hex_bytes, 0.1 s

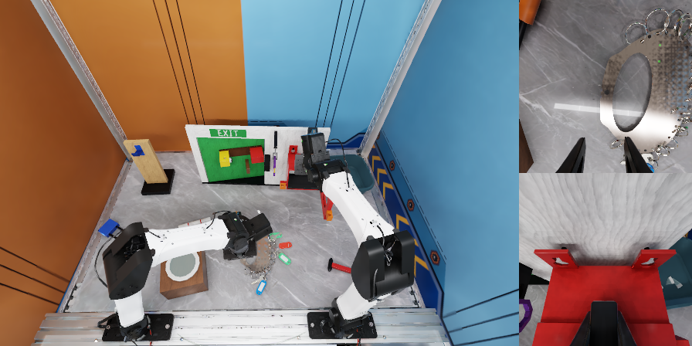R 159 637 580, 5 65 76, 100 -1 -5, 20. L -73 819 332, -3 98 21, 99 0 11, 37. Camera 888, -1 77 64, 100 1 0

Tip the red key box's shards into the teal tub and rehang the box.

81180181A800800800FFF8008008008008008009DE
